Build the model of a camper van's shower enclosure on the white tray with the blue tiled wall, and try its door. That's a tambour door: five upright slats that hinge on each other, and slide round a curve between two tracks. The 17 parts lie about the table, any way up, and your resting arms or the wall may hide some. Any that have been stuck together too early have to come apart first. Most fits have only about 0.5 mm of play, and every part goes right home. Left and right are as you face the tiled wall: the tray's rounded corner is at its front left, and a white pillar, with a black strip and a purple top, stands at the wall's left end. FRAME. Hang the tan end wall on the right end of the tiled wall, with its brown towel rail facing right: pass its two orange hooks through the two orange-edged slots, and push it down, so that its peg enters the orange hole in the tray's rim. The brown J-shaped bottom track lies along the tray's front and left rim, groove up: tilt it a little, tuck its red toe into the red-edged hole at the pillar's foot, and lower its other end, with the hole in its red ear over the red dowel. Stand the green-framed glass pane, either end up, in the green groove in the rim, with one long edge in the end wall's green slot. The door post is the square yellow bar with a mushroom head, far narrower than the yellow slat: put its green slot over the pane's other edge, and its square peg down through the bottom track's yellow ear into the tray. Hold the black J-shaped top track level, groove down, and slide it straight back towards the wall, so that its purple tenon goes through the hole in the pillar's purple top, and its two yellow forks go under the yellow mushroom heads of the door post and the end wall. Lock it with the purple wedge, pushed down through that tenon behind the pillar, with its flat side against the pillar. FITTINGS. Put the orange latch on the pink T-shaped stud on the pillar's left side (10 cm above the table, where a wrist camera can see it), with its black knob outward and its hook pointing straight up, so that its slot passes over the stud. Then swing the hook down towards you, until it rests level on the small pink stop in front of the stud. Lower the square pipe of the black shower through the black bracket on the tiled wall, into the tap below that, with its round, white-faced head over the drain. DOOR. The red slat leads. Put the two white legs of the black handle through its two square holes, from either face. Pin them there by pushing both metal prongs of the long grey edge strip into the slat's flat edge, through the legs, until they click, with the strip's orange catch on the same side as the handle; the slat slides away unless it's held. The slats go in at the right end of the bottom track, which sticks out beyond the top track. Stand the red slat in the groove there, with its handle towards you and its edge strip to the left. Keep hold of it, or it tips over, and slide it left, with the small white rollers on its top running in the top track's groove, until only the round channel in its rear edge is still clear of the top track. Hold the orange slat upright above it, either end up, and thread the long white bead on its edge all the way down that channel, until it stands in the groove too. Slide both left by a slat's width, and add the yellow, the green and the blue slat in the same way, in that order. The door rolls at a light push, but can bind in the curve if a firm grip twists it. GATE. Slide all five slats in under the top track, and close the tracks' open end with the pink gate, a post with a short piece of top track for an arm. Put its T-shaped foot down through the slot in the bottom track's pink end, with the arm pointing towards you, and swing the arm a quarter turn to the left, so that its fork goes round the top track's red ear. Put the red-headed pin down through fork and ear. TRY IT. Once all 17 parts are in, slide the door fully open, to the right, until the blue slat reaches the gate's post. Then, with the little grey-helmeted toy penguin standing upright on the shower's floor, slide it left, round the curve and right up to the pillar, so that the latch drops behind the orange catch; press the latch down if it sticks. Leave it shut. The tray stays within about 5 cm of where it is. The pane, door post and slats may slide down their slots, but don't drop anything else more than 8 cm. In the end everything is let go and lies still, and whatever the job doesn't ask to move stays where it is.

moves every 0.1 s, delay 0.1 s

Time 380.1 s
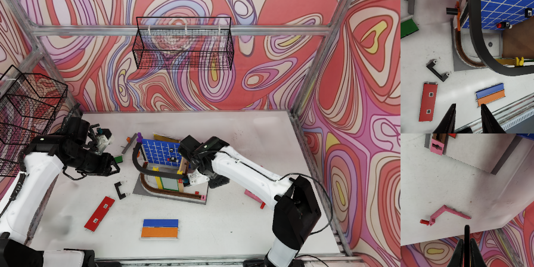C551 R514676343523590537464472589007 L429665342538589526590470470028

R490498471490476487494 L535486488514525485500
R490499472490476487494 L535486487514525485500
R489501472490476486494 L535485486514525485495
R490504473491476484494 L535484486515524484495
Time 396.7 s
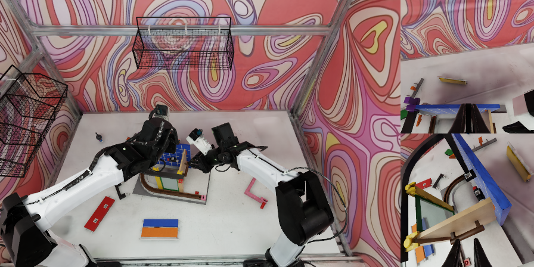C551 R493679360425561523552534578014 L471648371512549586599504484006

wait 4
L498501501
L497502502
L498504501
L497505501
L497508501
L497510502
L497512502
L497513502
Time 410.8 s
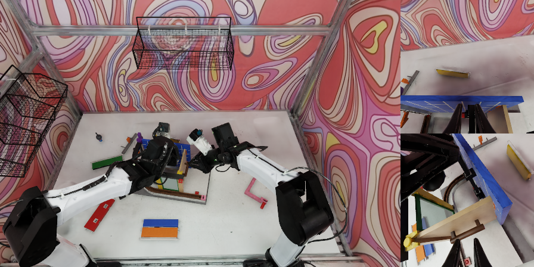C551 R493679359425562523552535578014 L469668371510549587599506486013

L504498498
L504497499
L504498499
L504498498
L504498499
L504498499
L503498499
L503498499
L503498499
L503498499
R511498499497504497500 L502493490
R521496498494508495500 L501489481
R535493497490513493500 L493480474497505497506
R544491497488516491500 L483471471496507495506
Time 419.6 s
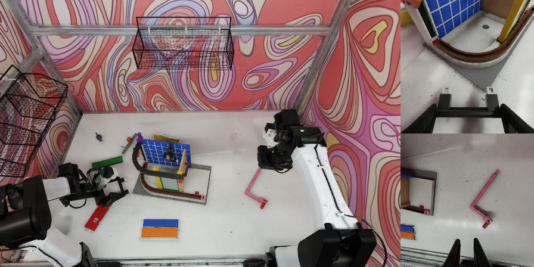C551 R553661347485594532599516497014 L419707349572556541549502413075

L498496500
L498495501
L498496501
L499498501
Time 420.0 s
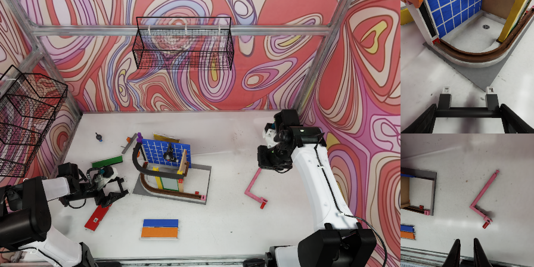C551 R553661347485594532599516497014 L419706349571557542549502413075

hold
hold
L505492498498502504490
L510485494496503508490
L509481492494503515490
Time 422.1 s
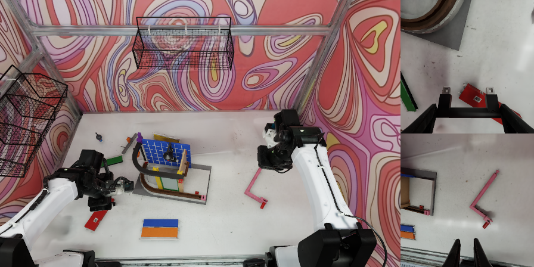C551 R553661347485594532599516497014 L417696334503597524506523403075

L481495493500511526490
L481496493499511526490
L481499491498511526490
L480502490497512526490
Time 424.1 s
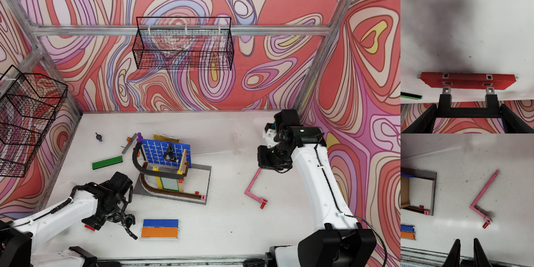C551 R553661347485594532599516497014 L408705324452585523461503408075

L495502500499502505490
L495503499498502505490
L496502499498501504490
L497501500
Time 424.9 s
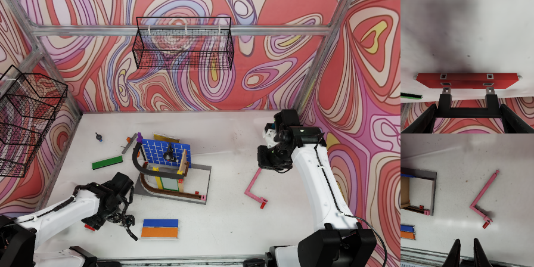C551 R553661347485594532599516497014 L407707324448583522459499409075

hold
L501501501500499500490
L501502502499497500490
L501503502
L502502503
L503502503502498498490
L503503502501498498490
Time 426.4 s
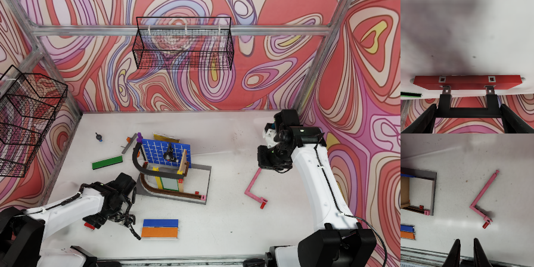C551 R553661347485594532599516497014 L406707325444579524460499408075

L506512495497499494490
L506512495497499494490
L506512495497499494490
L506512494497499494490
L506512495497499494490
L506512495497499494490
L506512494497499494490
L506512494497499494490
L506512494497499494490
L505509495497498494490
L504507496497498494490
L503505497498498494490
L503503498498497494490
L502500500498497494490
L503498501498497494490
L503498501499498494490
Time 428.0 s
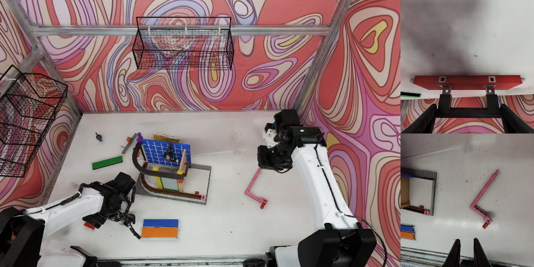C551 R553661347485594532599516497014 L405707326444580523462500408075

L504499500499499495490
L504499500499499496490
L504499500499499496490
L504499500499499496490
L504499500499499496490
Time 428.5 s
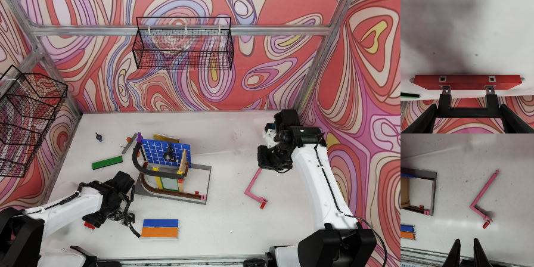C551 R553661347485594532599516497014 L406707326446581522462499407075

L503499500499499496490
L502499500
hold
hold
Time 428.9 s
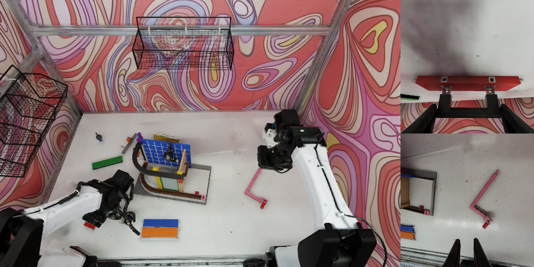C551 R553661347485594532599516497014 L406707326448583520463500407075

hold
L500499501
L499499502
L499499502
L498499502
L498500503501500502490
L498502503
L499503503
L499505502
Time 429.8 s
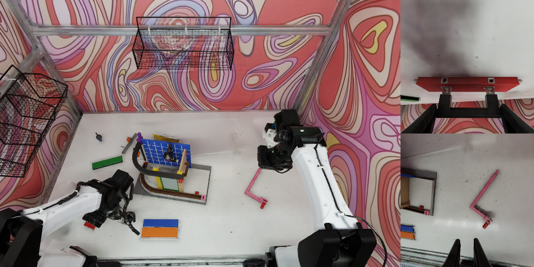C551 R553661347485594532599516497014 L406707326449583521463500407075

L499507502
L499508501
L498509500
L498508499
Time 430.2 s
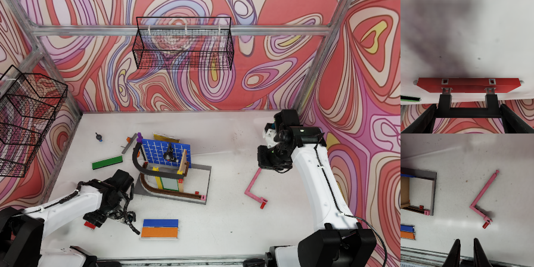C551 R553661347485594532599516497014 L407708326448583521463500407075

L498508498
L498507497
L497507497
L497507497
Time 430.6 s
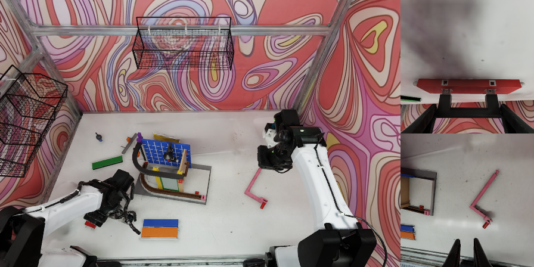C551 R553661347485594532599516497014 L407708327449583521463501407075

L497507497
L498505498
L498502498
hold
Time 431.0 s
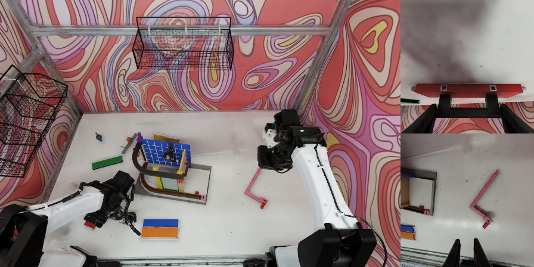C551 R553661347485594532599516497014 L406710326447582521463500407075

hold
hold
hold
hold
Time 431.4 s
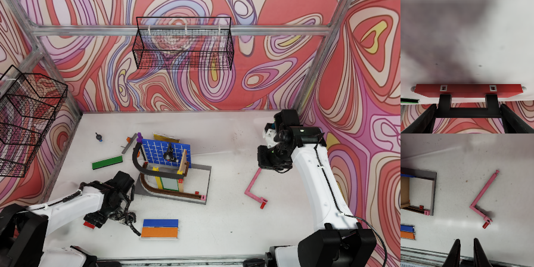C551 R553661347485594532599516497014 L406710326447582521463500407075

L500500500500500500514
L500500499500500500512
L500500499500500500511
hold
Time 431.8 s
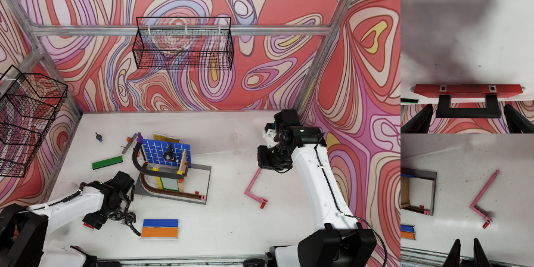C551 R553661347485594532599516497014 L406710326447582521463500407086

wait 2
L503493500
L506487499
L508475498
L509465500
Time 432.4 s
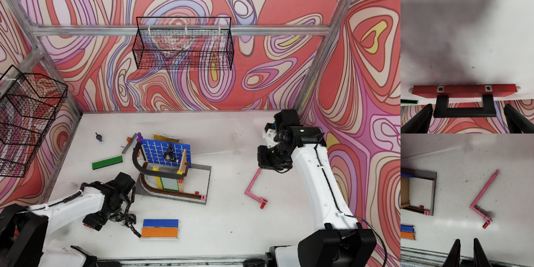C551 R553661347485594532599516497014 L407707325447582521462499408086

L508457505504494495495
L505455507504488493495
L503460510504484489493
L502466510504481486500
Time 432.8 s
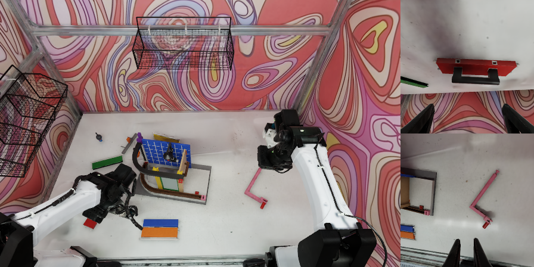C551 R553661347485594532599516497014 L410693330450584522471508405078

L502473510504480484494
L504476511504480483495
L505478514505480482493
L505479516505480482500
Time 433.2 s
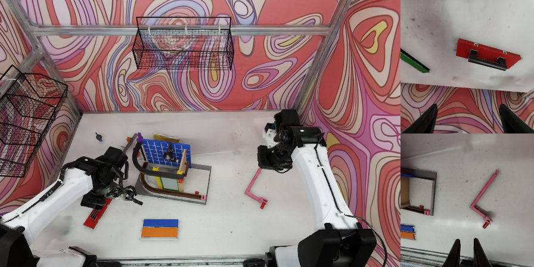C551 R553661347485594532599516497014 L409684335458589519493517402070

L506479518506480481494
L507480519506481481500
L508482523506480480493
L509485526506480480495
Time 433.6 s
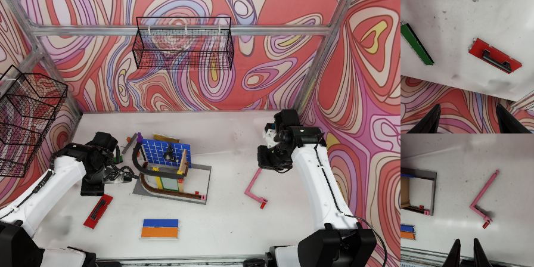C551 R553661347485594532599516497014 L408678341467593517515523404062

L510488532505480480492
L512491536505480480494
L513495542505479480491
L513498546505478481494
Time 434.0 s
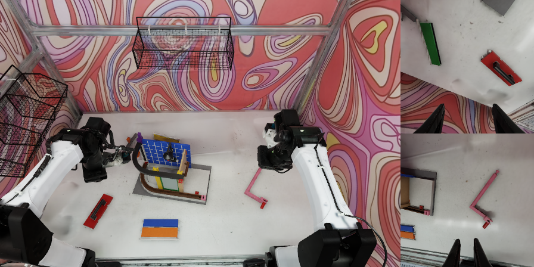C551 R553661347485594532599516497014 L409676351477596516535524409053

L511499534503484485500
L510500535504484486493
L509501537504483485493
L508499535504485487500
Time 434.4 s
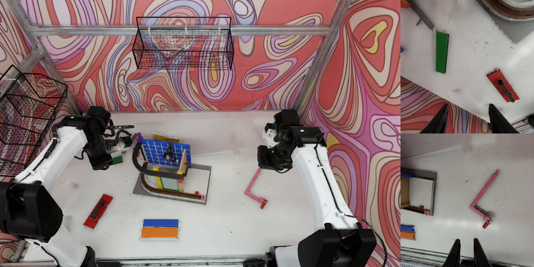C551 R553661347485594532599516497014 L411676361485598515552521417044

L507502539504484486493
L508503541505483486493
L508502538505485487500
L508504541505484486500
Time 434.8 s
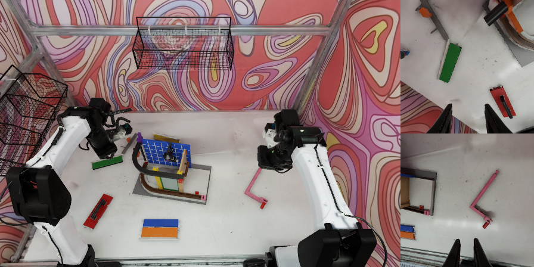C551 R553661347485594532599516497014 L412678372491598515566517427037

L508504544506484485500
L507503544507485486500
L508506545507486487500
L510508547507488488500
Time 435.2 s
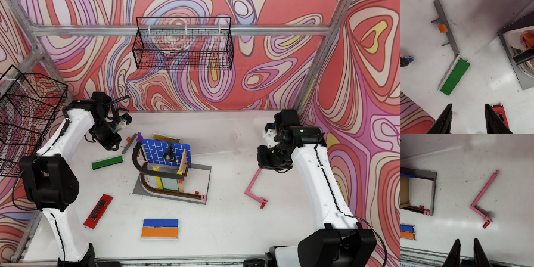C551 R553661347485594532599516497014 L413681384498598517578512439037

L511509552508489488500
L509515551508488489500
L507519547507488489500
L505520543507489490500
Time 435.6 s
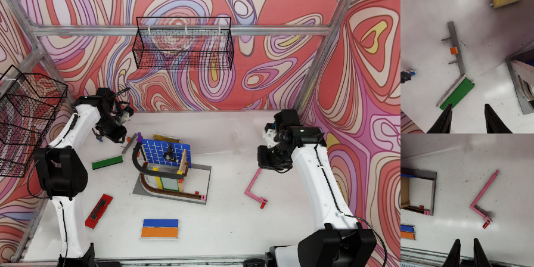C551 R553661348485594532599516497014 L415688396502598520585509448037

L504512535507492492500
L501511529506492493500
L500510526506492493500
L499511525506493493500
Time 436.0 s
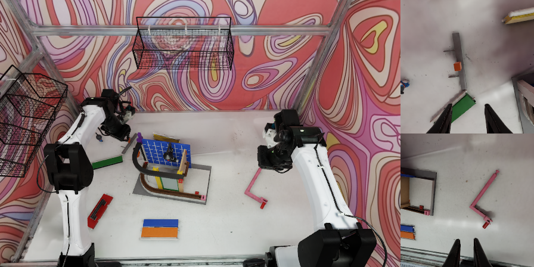C551 R553661348485594532599516497014 L415692401503598522589507454037

L499512523505494493500
L499511521505495493500
L499509520505495494500
L500507520505496494500
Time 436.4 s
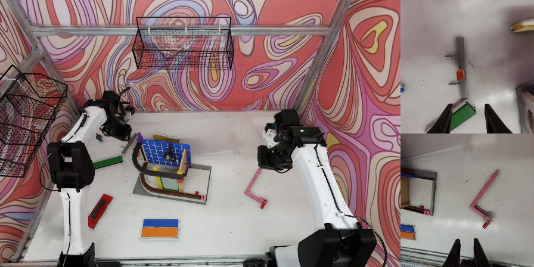C551 R553661348485594532599516497014 L415696403505597522591505460037

L500507519505496495500
L499508518505497495500
L499506518505497495500
L499504516505498495500
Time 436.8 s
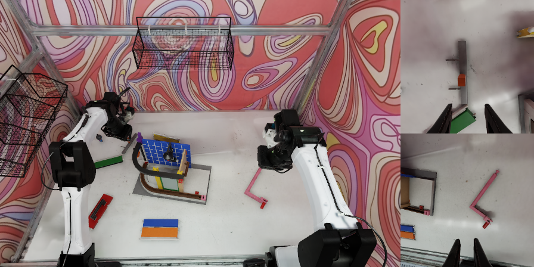C551 R553661348485594532599516497014 L415698405505597524593504462037

L499504514504498496500
L499503513504499496500
L499502512503499496500
L499502512503500496500
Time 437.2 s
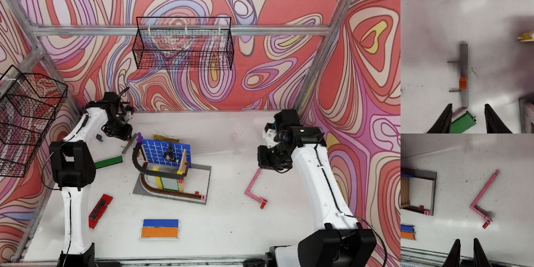C551 R553661348485594532599516497014 L415699405505597524593504463037

L499502512503500496500
L499501510503500497500
L500499507503500498500
L502497505
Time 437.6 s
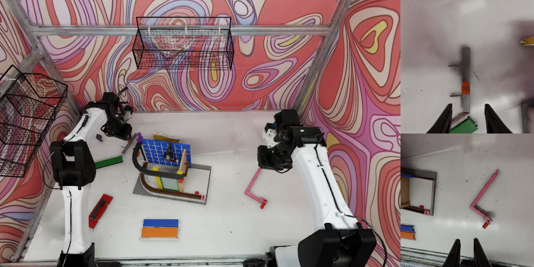C551 R553661348485594532599516497014 L414700408508596526593502464037

L502497503
L501498501
L500498500
hold
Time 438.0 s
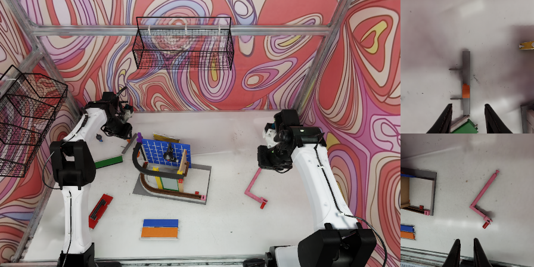C551 R553661348485594532599516497014 L414700408509596527593501464037

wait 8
L500506501500500499500
L499514503499500498500
L499520504499500497500
L499526504498500496500
L501530503497500497500
L503531501497501498500
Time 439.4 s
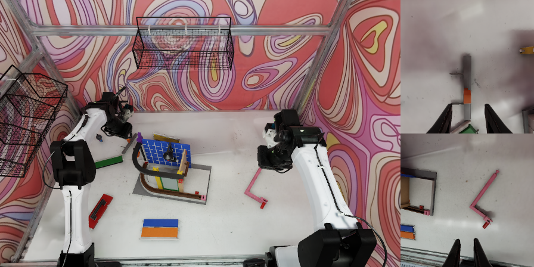C551 R553661348485594532599516497014 L414702411511595528593500464037

L503528500497501499500
L503524499497501499500
L503520498497501499500
L503519497497501499500
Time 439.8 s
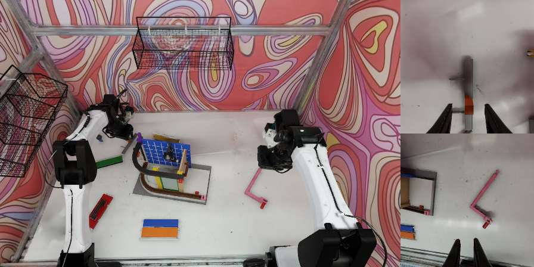C551 R553661348485594532599516497014 L414705411511595529593500464037

L503517496497501499463
L503517495496501499463
L503517494496501499485
L503517493496501499500
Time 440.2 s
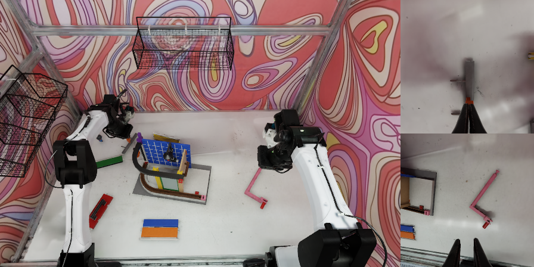C551 R553661348485594532599516497014 L414705412511595530593500464000

L503517493496501499500
L502516493495501500500
L502510492495500500500
L502503491495500500500
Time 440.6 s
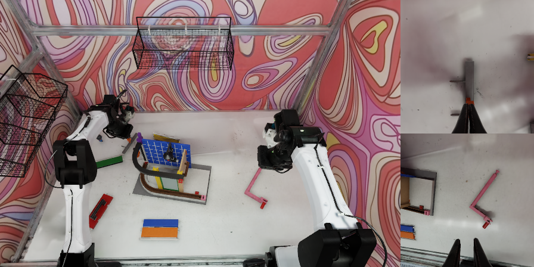C551 R553661348485594532599516497014 L414705412512595530593500464000

L502492489495500500500
L501482487495500500500
L501482488495500500500
L501483494
L501486498
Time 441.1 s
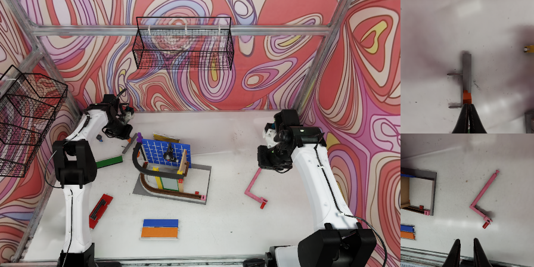C551 R553661348485594532599516497014 L415703409512596525593498464000

L501489498
L501489500
L501490501
L501491502
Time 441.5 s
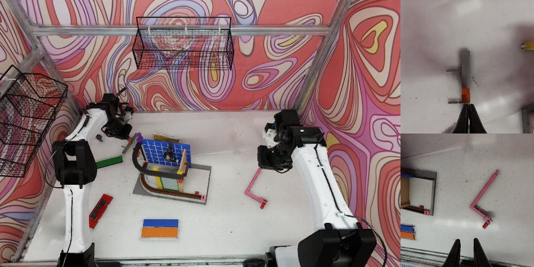C551 R553661348485594532599516497014 L415702409512596524593498464000

L500494501
L500495501
L500495501
L500496502
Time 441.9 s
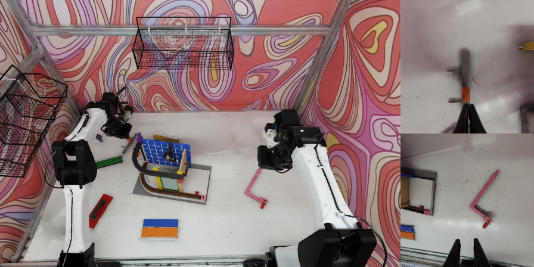C551 R553661348485594532599516497014 L415702409512596525593498464000

L500496501
L500496501
L500496501
L500497501
L500497501
L500497501
L500497501
L500497501
L500497501
L500497501
L500498501501500500521
L500499501501500500521
L500503502501500500526
L500509501501500501512
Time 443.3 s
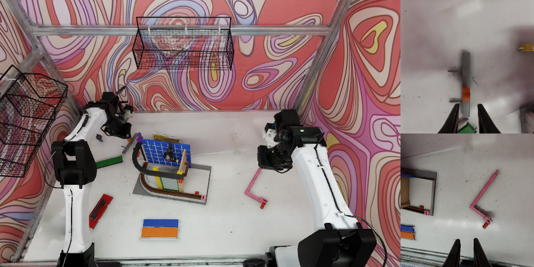C551 R553661348485594532599516497014 L415701409512596526593498464026

L500516501500500502506
L499520499
L498520500499500503500
L498520500499500503500
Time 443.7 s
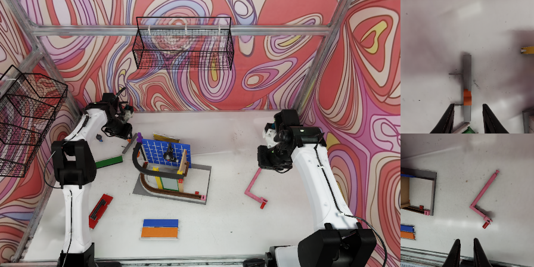C551 R553661348485594532599516497014 L414703410511595527593499464032

L499520500
L499521500
L499520499
L499522498497499502500
